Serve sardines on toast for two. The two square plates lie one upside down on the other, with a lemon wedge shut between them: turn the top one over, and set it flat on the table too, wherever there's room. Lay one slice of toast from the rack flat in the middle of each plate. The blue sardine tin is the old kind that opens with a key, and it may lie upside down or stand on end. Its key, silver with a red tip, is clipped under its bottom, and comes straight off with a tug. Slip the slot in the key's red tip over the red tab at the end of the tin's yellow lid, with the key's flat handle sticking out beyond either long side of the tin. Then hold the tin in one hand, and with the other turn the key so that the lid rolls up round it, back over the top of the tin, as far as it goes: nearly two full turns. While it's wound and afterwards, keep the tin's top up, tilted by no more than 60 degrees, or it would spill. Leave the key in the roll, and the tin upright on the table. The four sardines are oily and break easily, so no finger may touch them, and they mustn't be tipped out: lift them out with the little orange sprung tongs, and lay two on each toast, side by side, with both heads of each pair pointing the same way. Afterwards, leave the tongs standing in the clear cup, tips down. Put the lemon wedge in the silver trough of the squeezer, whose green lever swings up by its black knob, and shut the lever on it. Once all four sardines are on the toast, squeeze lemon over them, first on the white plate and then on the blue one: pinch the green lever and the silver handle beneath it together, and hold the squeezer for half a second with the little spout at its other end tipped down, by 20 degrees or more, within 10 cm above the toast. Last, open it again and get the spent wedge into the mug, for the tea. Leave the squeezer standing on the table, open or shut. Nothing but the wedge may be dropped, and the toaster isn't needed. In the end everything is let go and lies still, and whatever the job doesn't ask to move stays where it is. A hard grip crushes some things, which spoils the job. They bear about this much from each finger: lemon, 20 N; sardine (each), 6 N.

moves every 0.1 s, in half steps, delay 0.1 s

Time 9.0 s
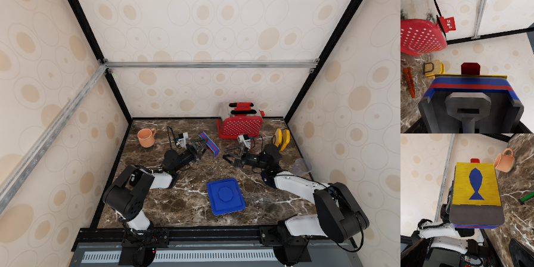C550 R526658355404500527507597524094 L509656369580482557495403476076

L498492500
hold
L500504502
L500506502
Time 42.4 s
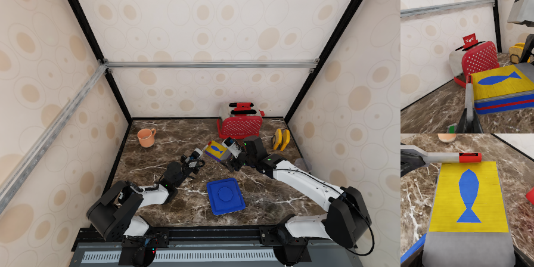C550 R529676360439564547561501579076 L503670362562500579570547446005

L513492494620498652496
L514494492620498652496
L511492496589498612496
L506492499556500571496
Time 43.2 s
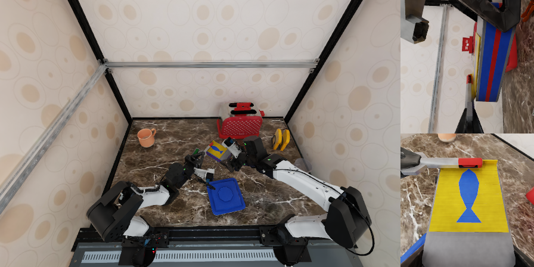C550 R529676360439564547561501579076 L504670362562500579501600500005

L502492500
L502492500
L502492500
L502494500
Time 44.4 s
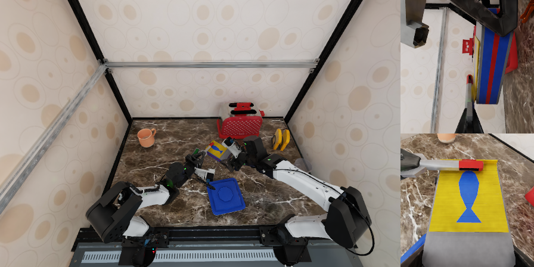C550 R529676361439563548561500579076 L504669361563500578500600500005

L500498500500498500540
L498498500502498500540
L497500504500498500521
L497500504500498500514
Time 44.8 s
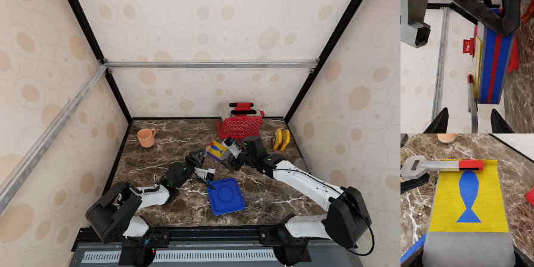C550 R529676361439563548561500579076 L504669361563500578501600500059

hold
hold
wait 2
L500500500469500460500
L500500500435500421500
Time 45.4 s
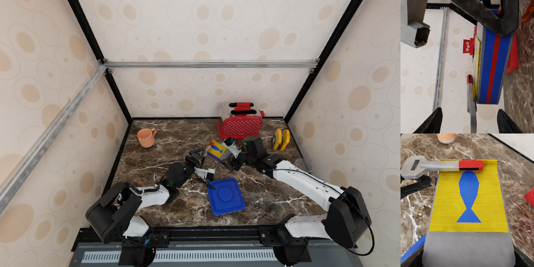C550 R529676361439563548561500579076 L504669361563500578504600498063

L500500500409502388500
L498502502396502369500
L500502500387502361500
L500500500384502357500
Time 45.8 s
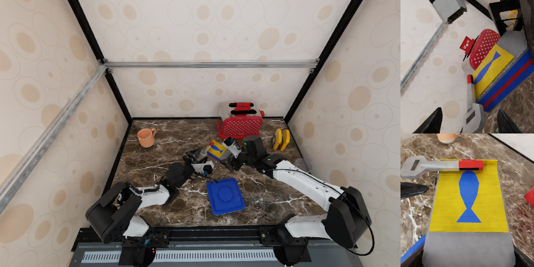C550 R529676361439563548561500579076 L505668361562500578554572457063

L500502500382502354500
L498502500382502354500
L498502500382502354500
L500502500382502354500
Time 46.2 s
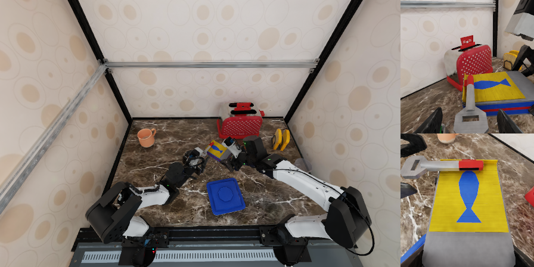C550 R529676361439563548561500579076 L505668360562500578578491438063

L500502500382502354500
L500502500382502354500
L500502500382504354500
L500502500382504354500
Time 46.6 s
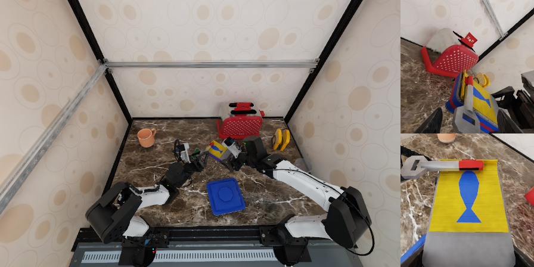C550 R529676361439563548561500579076 L505667361563501578543416466063

L500502500416502395460
L500502500447502435460
L500502500473500469460
L500502500488500486476
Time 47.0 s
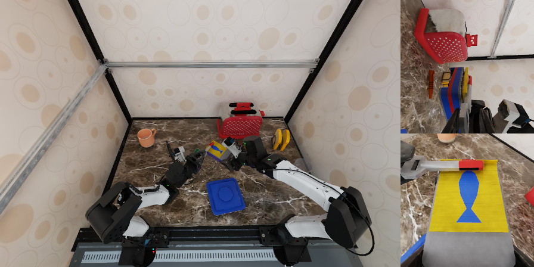C550 R529676361439563548562500579076 L505666361563501578502400499012

L500502498495500495488
hold
hold
hold
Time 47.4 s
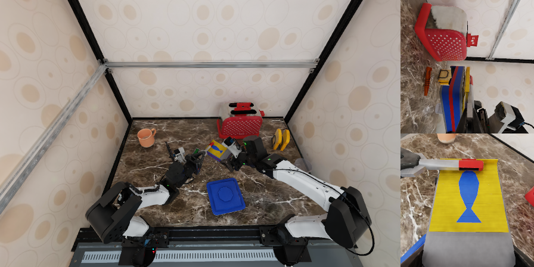C550 R529676361439563548562500579076 L505666361563501578499400502005

hold
L500502500503500505496
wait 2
L502502498533498543496
L505502497564498581496
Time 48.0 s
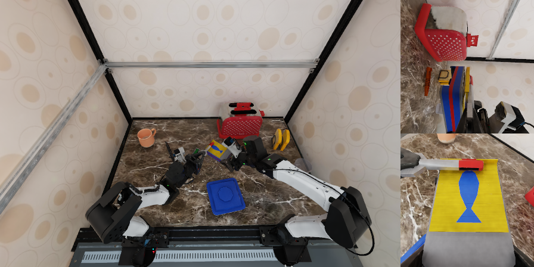C550 R529676361439563548562500579076 L505666361563501578503400499005

L507502493591498614496
L510502492604498631496
L510502492610496640496
L510500492614496645496
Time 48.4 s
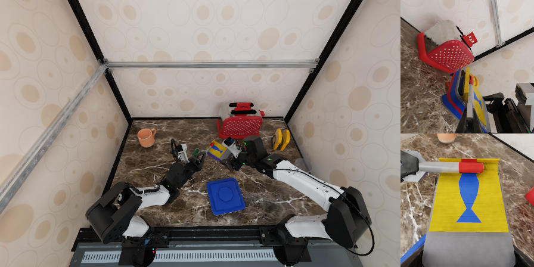C550 R529676361439563547562500579076 L506667360562501578553426459005

L510500492617496648496
L510500492617498648496
L509502494619498650496
L509502494618496652496
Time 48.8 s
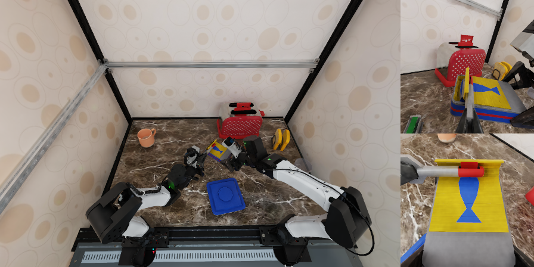C550 R529676360439563547561500579076 L508668358562500578578504438005

L509502494620496652496
L509500496622496653496
L509500494622498653496
L511500494622498653496
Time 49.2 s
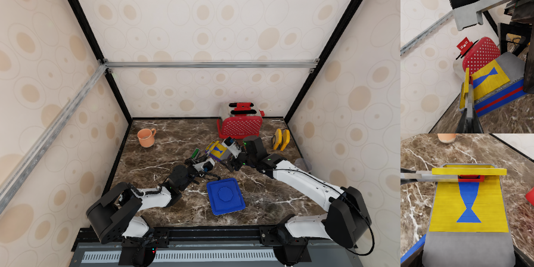C550 R529676360439563547561500579076 L509669358562500578547580463005

L509502496591498614496
L505502497560498574496
L502502500531500540496
L502502502517500519496
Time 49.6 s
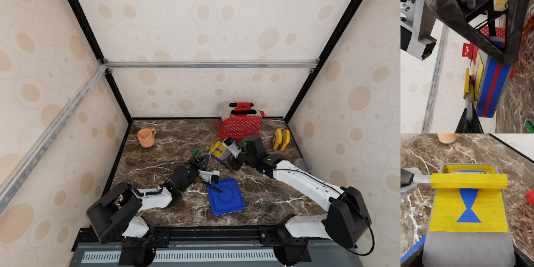C550 R528675361439563547561500579076 L509668357562500578505600497005

L502502502508500510496
hold
hold
hold
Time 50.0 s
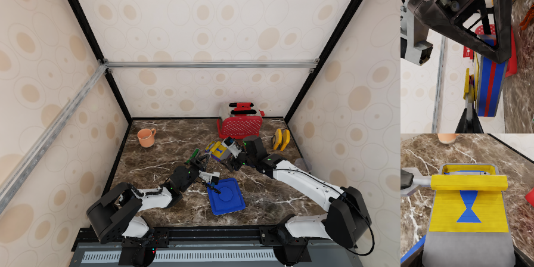C550 R528675361438563548561500579076 L509668357563500578500600500005

hold
L502502500498500498540
L502500500498500498540
L500500500498500500540
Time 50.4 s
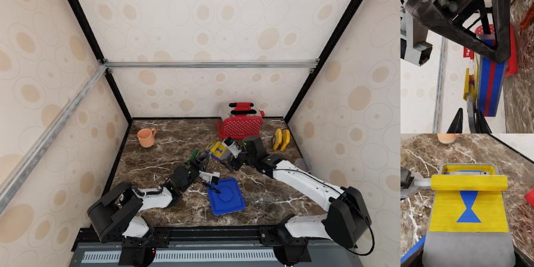C550 R528675361439563548561500579076 L509669357563499578500600501043

L500500502498500498521
L500500500498500498514
hold
hold
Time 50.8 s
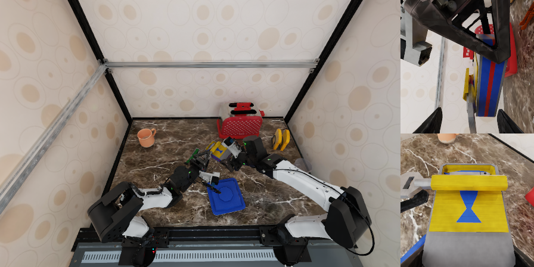C550 R529676361439563548561500579076 L509669357563499578500600501063

hold
hold
L500498500467500459500
L500500500436502419500
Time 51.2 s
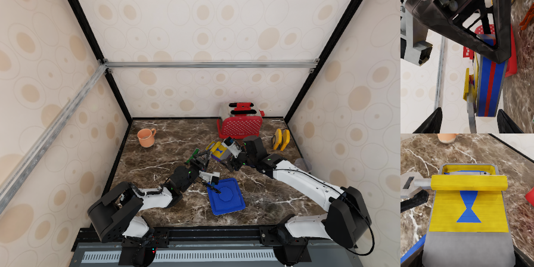C550 R529676361439563547561500579076 L509669357563499578504600498063

L500500500409502388500
L500500500396502371500
L500500500389502362500
L500500500384502357500
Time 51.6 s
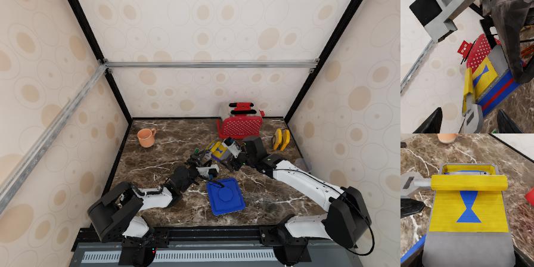C550 R529676361439563547561500579076 L510669357562500578554572457063

L500500500382502354500
L500500500382502354500
L498500500382502354500
L498502500382502354500
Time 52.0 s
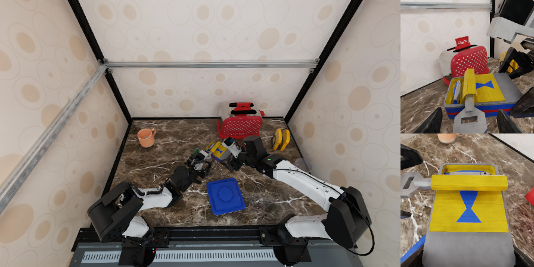C550 R529676360439563547561500579076 L511668356562500578578491438063

L498502500382502354500
L498502500382504356500
L498502500384502357500
L500502500384504357500
